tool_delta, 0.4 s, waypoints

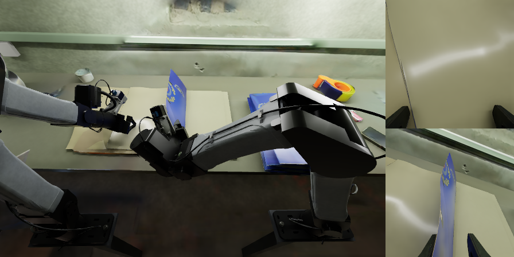R -62 410 380, -2 22 98, 95 -31 9, 35. L -279 504 480, 25 74 63, 94 -2 -35, 92. Camera 536, 1 75 66, 100 -1 0

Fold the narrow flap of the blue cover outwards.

R481530503511486536499 L490502504499497503501
